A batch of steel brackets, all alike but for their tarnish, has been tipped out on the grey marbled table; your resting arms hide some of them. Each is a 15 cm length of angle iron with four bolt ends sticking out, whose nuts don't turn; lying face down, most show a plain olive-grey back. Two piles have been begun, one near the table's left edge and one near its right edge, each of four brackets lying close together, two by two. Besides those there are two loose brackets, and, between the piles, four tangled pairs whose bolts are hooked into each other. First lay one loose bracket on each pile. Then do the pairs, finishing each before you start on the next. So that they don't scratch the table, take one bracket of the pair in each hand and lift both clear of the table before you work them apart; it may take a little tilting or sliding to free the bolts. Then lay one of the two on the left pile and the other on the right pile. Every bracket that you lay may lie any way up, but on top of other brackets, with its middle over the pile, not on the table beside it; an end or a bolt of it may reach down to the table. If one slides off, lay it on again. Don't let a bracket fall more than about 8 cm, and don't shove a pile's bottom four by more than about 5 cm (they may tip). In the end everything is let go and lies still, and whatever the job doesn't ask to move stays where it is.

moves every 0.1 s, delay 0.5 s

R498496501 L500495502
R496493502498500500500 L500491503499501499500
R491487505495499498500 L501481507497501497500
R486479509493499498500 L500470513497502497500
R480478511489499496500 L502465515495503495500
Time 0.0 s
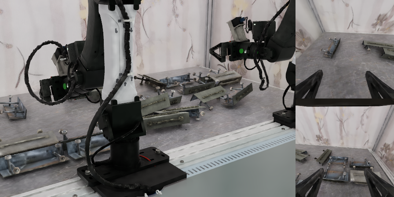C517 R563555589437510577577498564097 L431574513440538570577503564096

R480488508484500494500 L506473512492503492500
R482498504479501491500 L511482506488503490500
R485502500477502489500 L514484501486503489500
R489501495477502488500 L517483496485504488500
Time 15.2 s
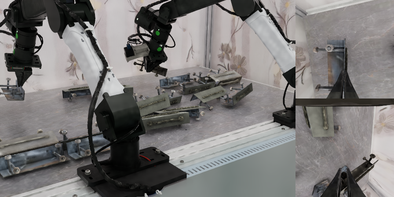C517 R498575588472588539468453582013 L396576534472593523587515546003

R516467500500497504490 L522465467502502497498
R516470499499497503490 L525472465501502496498
R517474498499496502490 L527475464501502495498
R518477497498496502490 L528475464502502495498
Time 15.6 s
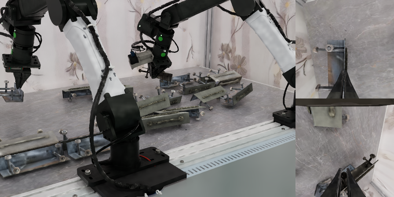C517 R503580588477590537466457584013 L398572525473594521587515548003

R520479496498496501490 L529475464503502496498
R519478497498497502490 L530477464503502496498
R519478496498497502490 L531481465502503496498
R519479495498497502490 L532484466502503495498
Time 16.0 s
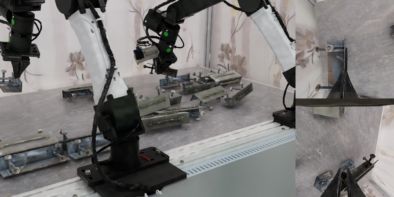C517 R508576590477590537466457584013 L402562514473594522586514548003

R519480495497496501490 L534488466502503495498
R519480495497496501490 L535490467502503495498
R519481494497496501490 L537493467502502495498
R521483492497496501490 L538495468503502495498
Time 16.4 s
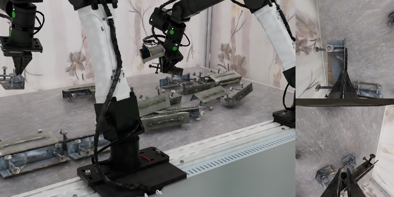C517 R514576590478591536465459584013 L409556501474594522586512549003

R521484491497496501490 L538497470503503494498
R521485491497496501490 L539501470503503494498
R520485492497497501490 L539503472503503494498
R519485492497497502490 L540506473503503494498
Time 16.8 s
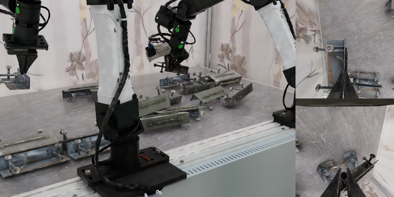C517 R519574590478592534463460584013 L416553489476594522586510549003

R519486492496497502490 L541509475503503494498
R520487491496496502490 L541512477503503494498
R519488491497496502490 L541515478503503493498
R518491490497496501490 L540519480503503493498
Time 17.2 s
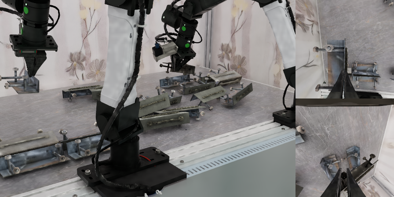C517 R525574589480593532461463584013 L426553478477594524586509550003

R516493490497496502490 L539522482504502493498
R514494491497496502490 L538524484504503493498
R510497492497497503490 L533526489504503493498
R505498494498497504490 L526526494504503494498
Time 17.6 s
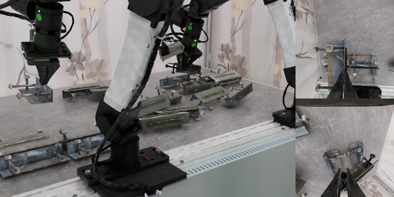C517 R531574589480593530461465585013 L436556468478594525586507550003

R501498495499497504490 L521525499504503494498
R500496496499497504490 L514518502504503496498
R499496497500498504490 L508513506505503497498
R498497498500498504490 L505511507505502498498
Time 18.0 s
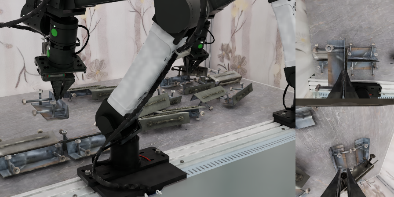C517 R537576587482595527459468585013 L446563460480594526586505551003

R499498497499498504490 L504511508505502497498
R499498497499498504490 L505510507504502497498
R499499497499499503490 L504509507504502497498
R499500497499499503490 L504509507504502497498
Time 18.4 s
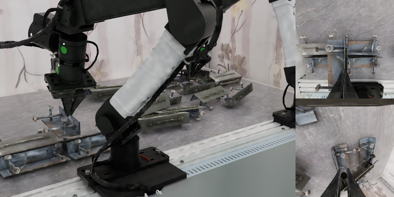C517 R538579586482595526458469585013 L452571457483595525587502550003

R499500497499499503490 L505508507504502497498
R499501497498499503490 L505506507504502497498
R499500497498499502490 L505505507504502497498
R499499497498499502490 L505503507504502496498
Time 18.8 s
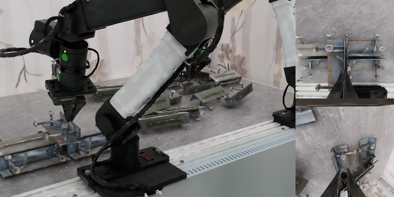C517 R538581586481595526458468585013 L452574457483595526587502550003

R499499497498499502490 L506502507504502496498
R500499496497499502490 L506501507504502496498
R501499496497499501490 L506501506503502496498
R501499495497499501490 L507501506503502496498
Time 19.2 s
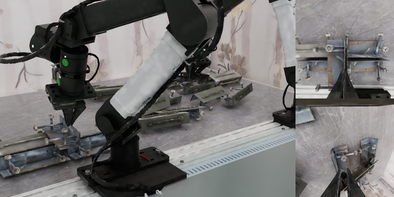C517 R538582587480594527458467585013 L451577457482595526587503550003

R501499496 L507501506503502496498
R501499496 L506501505503501496498
R502499497 L505501504502501497498
R502499497 L504501502
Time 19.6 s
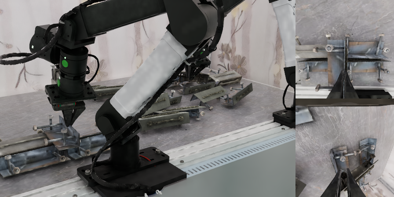C517 R537582587479594528458466584013 L451577457482595527587503550003

R502499498 L503501501
R501498499 L502501499
R501498499 L502501499
R501498499 L502501499
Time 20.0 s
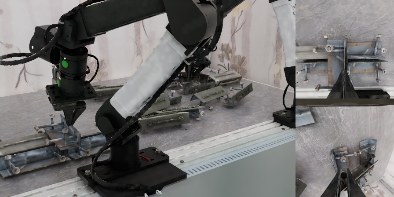C517 R537582586478594526458467585012 L452577459483594529587500549003

hold
hold
hold
hold
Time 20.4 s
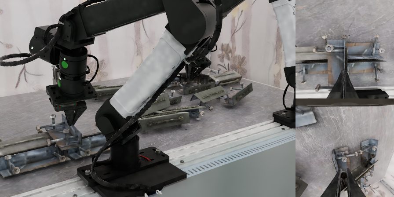C517 R537582586478594525458468585012 L452577459485594530587499549003

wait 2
R499499501
R499499501
R499499501
R499499501
R499499501
R499499501
R499500501500500500533 L500500499500500500526
R499501500500500500534 L500500499500500500526
R501497499500500500526 L501497498500500499519
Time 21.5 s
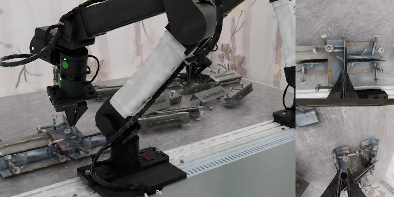C517 R538582585479595525458468585012 L453577459485594530587498549003

R503498496 L502494496
R507488491497499498500 L504480493
R510478487496499497500 L506466490
R512465484496499497500 L507452489
R511455485496500497500 L512448489499502497500
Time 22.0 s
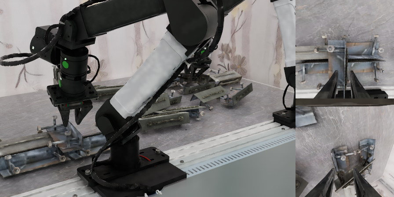C517 R537580586477594527459466584044 L452577459484594530587499549028

R510463486495500496500 L515459490498503495500
R510475486494500494500 L517470491498503494500
R510496486492500493500 L516488493498502493500
R510509488492500493500 L513496495498501493500
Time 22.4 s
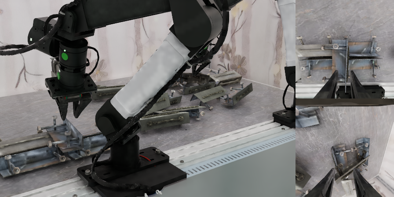C517 R538573585476593528459464584045 L452570457482594530587501550028

R508512490493500494500 L509500497499501494500
R504511492494500495500 L506499498499501496500
R503510493495499496500 L503498499500501497500
R502509494495500496500 L502498500
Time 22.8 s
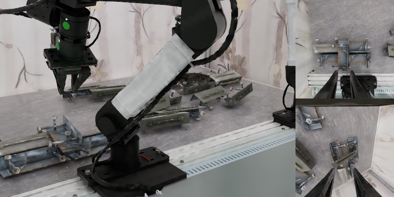C517 R539557585473591531460460583045 L453555455479593531587503549028

R501509496496500497500 L502499500
R500508497497500497500
R500508499498500498500
R499506499
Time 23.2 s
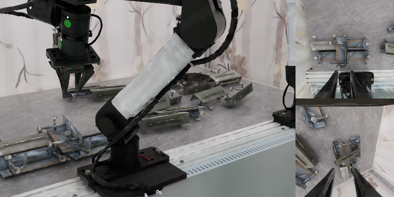C517 R541558583476593528459464584045 L455555454483594530587501549028

R499503500
hold
hold
hold
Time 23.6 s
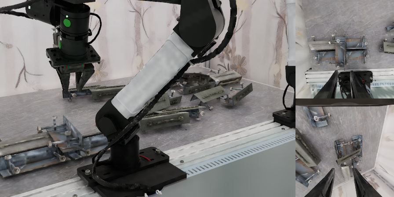C517 R542558582478594526458466584045 L455555454485594530587499549028

R497498497498503501500 L498495504499500499505
R494497495497506502500 L497490508499499498505
R490497490494513502500 L495485520497497496505
R488499486491518503500 L494484528496494495500
R487502485489523503500 L495488534495491494500
R489504484488525502500 L494493535494487495500
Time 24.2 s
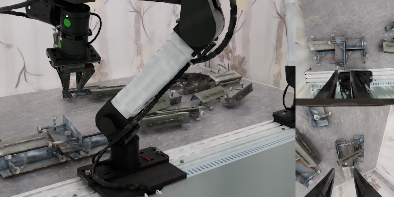C517 R542560582479594525458468585045 L455555454485594530588499548029

R494504487491520502500 L495498525495487497500
R494505487491520501500 L496500527495486499500
R494505486491521501500 L499499530496487501500
R493504488492519501500 L499498531497489502500
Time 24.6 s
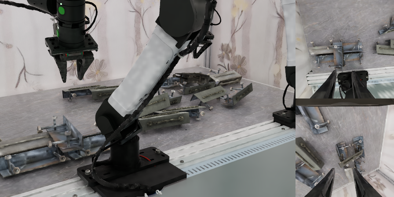C517 R538558580479595524468471590045 L454549462490595530589495545035

R493506487492519501500 L501501533497489502500
R493506486492521501500 L503503534497488503500
R493505488492519501500 L503503531498489503500
R492506487492520500500 L507505533499489504500
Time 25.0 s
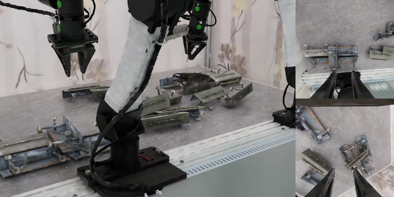C517 R534559576482596520488478597045 L455549473496597523586491551035

R492506486492521500500 L509505533499488504500
R493506486493519500500 L508504530499489505500
R494507485493519500500 L512506531499490505500
R494507485493521499500 L514507531500490505500
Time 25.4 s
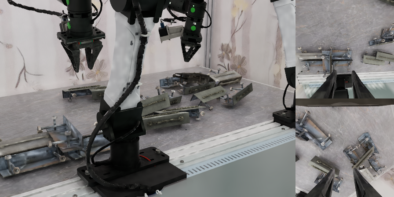C517 R531561573485597517506484599045 L458550484497598519583491555035

R494506487493519499500 L513506528500490505500
R493507486493520499500 L515508528501490505500
R494508485493521499500 L517509528501490506500
R495508486494519499500 L516508525501491506500
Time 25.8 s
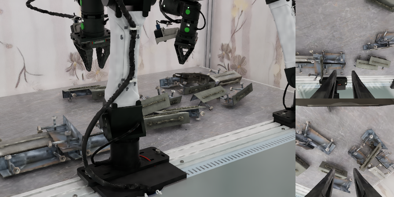C517 R528562569487598514524490597045 L463552495497598517581493559035

R494508485494520498500 L520510525501492505500
R494509484494521498500 L520511524502491506500
R495508486495520498500 L518510521502491506500
R497509486495518498500 L517511519502492506500
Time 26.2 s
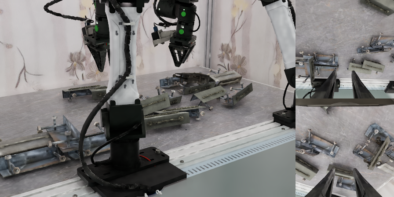C517 R525564566490599511541494591045 L471554504495599516578494562035

R498509488495517498500 L513510516503492505500
R497508490496515498500 L511509514503493505500
R498507491496512498500 L508508512502494505500
R499506492497510498500 L507507510502495506500
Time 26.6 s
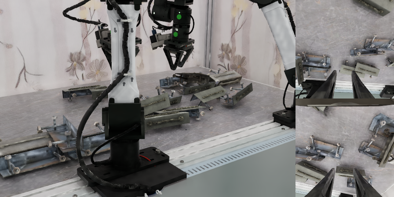C517 R522567561493599508557498582045 L480558511494599515576495565035

R500505493497508498500 L503505508502495506500
R500505494498506498500 L501505506502495505500
R500505494498505498500 L500505506501496505500
R501506494498505498500 L500507505501497505500
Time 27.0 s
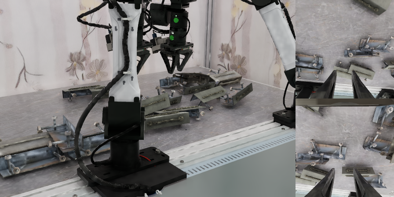C517 R521569558495600505569499572045 L486561516492599515574495567035

R501506494498505499500 L501507505501497505500
R500506494498505499500 L501507505501497505500
R501506495498503499500 L499506503501497505500
R501506496 L497505501500497505500
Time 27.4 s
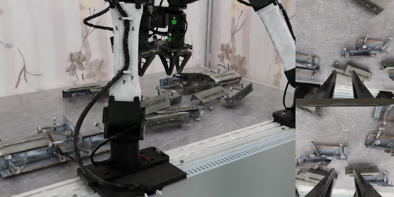C517 R520570557497600504575500566045 L489563518492598516572495569035

R502505497 L496503500500498506500
R502505497 L495503499500498506500
R502505497 L495503499500498505500
R502505497 L495503499500498505500
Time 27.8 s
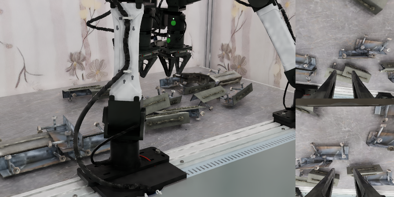C517 R519571556497600504578500563045 L491564519491598517571494570035

R502505498 L496503499500499504500
R502505498 L497503498499499503500
R502504498 L498504498
R502503499 L499504497
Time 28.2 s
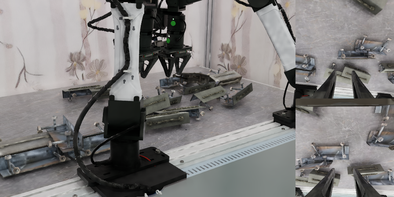C517 R519571556497600504578500562045 L491565520491598517571495570035

R501502499 L499503497
L500501498
hold
hold
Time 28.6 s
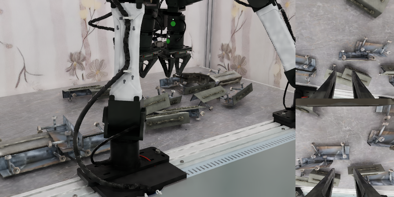C517 R519572555497600503579500562045 L490565520487598518570496571035

hold
R500504501 L500504501500501501500
R500508501 L500509502501501501500
R500518501 L499519504501501502500
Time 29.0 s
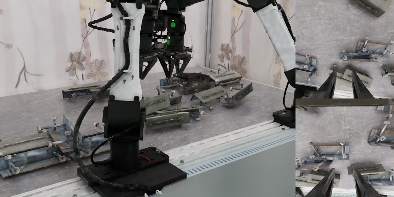C517 R520572555498600502578500562045 L490566520486598517570498571035

R499524501 L497525506
R498519502 L498519507502501502500
R496517503 L497516509503501501500
R494514504502499503500 L496512509504500501500
R495514504501500503500 L495512509503500501500
R496510503 L497509507
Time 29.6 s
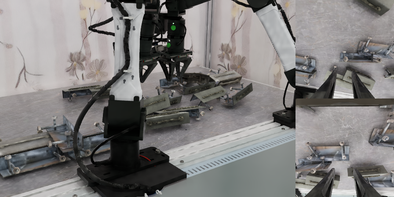C517 R520576555499600502578500562045 L490569519485598516570499571035

R496508503 L497508506
R496507503 L497507505
R498508503 L496509504
R498509503 L496509504
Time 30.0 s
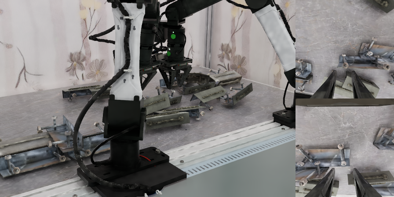C517 R521582555499600502578499562045 L489575520485597517570499571035

R499507503 L496508504
R499506503 L496506504
R499505503 L495506504
R499504503501500500491 L495505503501501500495
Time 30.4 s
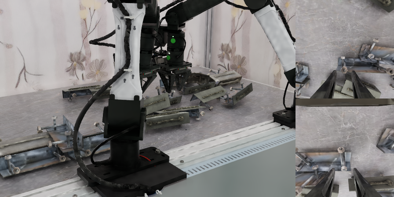C517 R520585555498600502578500562045 L489578521484597517570498571035

R499502502501500500491 L495503502501501500495
R500501502501500500494 L496501502
R500500503 L497500502
R500499502 L497500502
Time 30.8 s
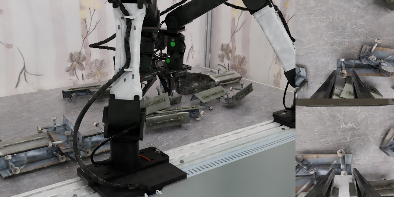C517 R520588555498600502578500562045 L489580522484597518570498571035

R500499502 L497500502
R500499502501500500464 L498500501500500500469
R500499502501500500464 L499500501500500500469
R500499502501500500486 L500500500500500500487
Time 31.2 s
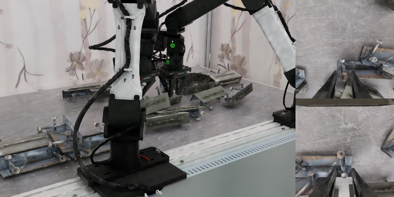C517 R519589555498600502578500562036 L489581522484597518570498571031

R500499501500500500488 L500500500500500500486
R500499501500500500488 L500500500500500500486
R500499501500500500488
hold
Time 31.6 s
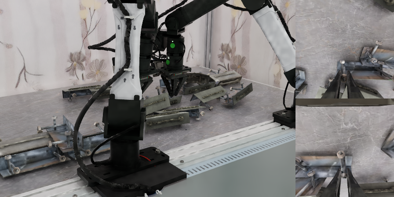C517 R520589555498600503578500562013 L488581522484597519571498571014

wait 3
R500494500 L500494500
R500488499 L500488500
R500475499 L500474500
R500461499 L500461499
R498458500 L500458501
R496460500501499504490 L500460503502500499490
R496468500502499505490 L500468502502501498490
R495473501503498506490 L500473502502502497490
R494474502504497507490 L500476505502502496490
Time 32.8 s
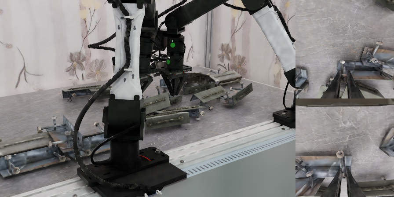C517 R521587555500600502578498562012 L488579522484597517571499571015

R493474502505496508490 L502477508503502495490
R492474502506496509490 L503478510503503495490
R492475502506495510490 L503480511503503494490
R492477501505495510490 L504482509501503494490
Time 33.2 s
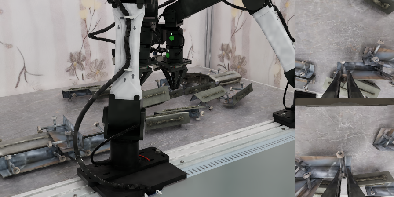C517 R521583555502600502578497562012 L487574521484598513571502570015

R491477502505495510490 L504484507500503494490
R490477502506496511490 L505482505499503494490
R491477503506496511490 L505479504500502493490
R492476504505498511490 L506475501501500493490
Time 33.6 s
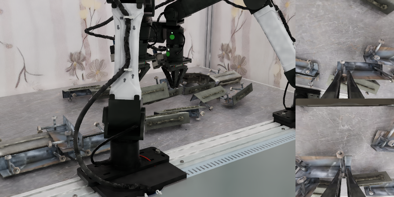C517 R521582556501600505577496563012 L486570521486598512573502568015

R492476504503499511490 L507472499502499494490
R493476504501501509490 L509471496504498496490
R493477504499502508490 L510471495506497497490
R493477503498503507490 L511471495508496498490
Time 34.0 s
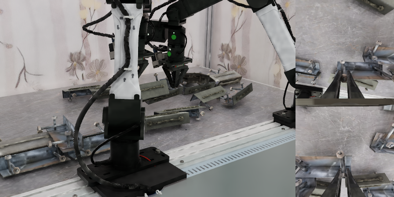C517 R521581557498600508576496565012 L486568522489599509575502566015

R494476503497504507490 L510469496509496499490
R492476503497504507490 L510471496509496499490
R492478503496504506490 L508475496509496500490
R492480502496504504490 L506476496509496501490
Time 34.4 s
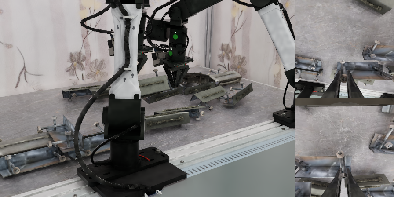C517 R521581557496600509575497566012 L485565521491599507575502567015

R493483502495504503490 L505477496510496502490
R493487501496503503490 L505478499509496501490
R495490500496503503490 L504481501508497500490
R496490499497502504490 L504483503507497500490
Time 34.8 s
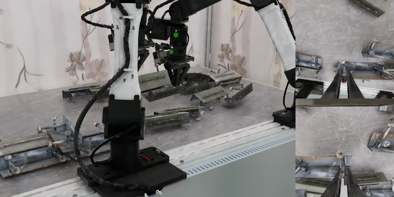C517 R522580558497600507576498565012 L487561520491599511573499569015

R494489500498502505490 L504484503507498500490
R492488501498502505490 L504484503507498499490
R493488501499502505490 L504484503507499499490
R494490501500501504490 L504485503506499499490
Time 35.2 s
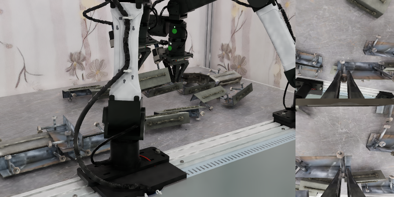C517 R521578558498600505577499563012 L487559518488598513571499570015

R497495500 L503489503505499499490
R498496500 L502494503503500499490
R499496500 L501497504
R499496500 L500498504
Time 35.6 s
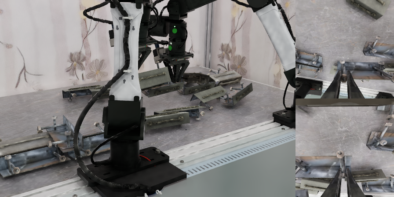C517 R521577558497600503578501562012 L487558518487598514571499571015

R499496500 L500498503
R499497500 L501498503
R499497500 L501498503
R499497500 L501498502
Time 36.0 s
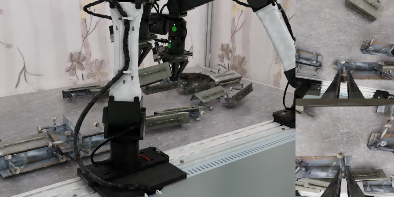C517 R520576558496600502579502562012 L488555518488598518570496571015

R499497500
R499497500
hold
hold
hold
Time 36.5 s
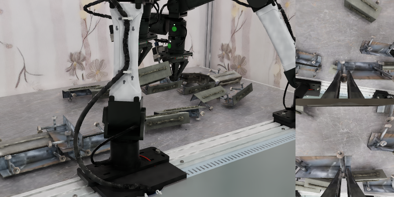C517 R520576558496600502579502562012 L488555519488598519570495571015

hold
hold
R504498505500502500490 L495499496499503501490
R506495509501504500490 L490498492498505501490
